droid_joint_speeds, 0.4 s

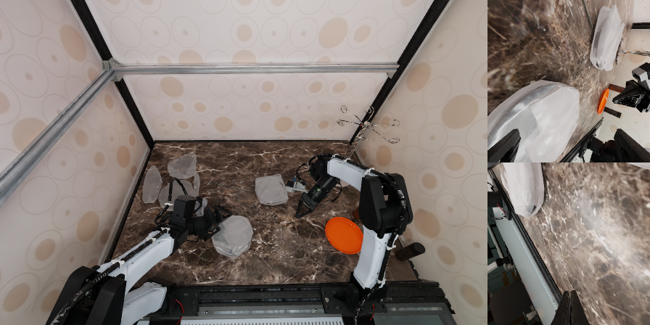R joints 9 118 85 -84 -38 -39, 265 -158 83, -46 57 -68, 42 -54 -73, 0. L joints -15 70 24 -2 37 -57, 245 131 78, 36 -72 -60, 28 -53 80, 96. Camera -58 62 795, 64 -1 -77, -1 -100 1

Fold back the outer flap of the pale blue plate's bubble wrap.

[0.00, 0.00, 0.00, 0.00, 0.00, 0.00, 1.00, -0.16, 0.20, 0.14, 0.14, -0.12, -0.15, 0.03]
